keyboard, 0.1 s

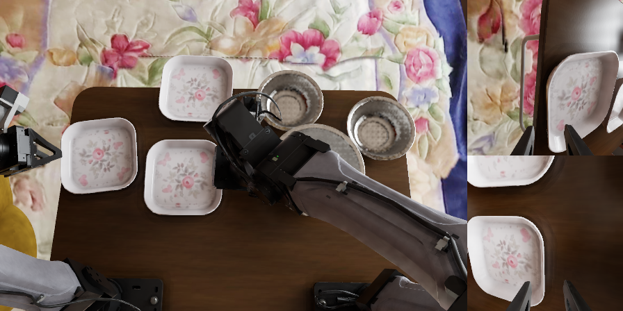R -8 658 167, -30 93 23, 95 31 -1, 35. L -344 677 199, 50 85 17, 85 -52 9, 33. Camera 719, -1 96 28, 100 1 0

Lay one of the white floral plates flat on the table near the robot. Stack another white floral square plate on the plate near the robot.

R> f3 x1 L> x1
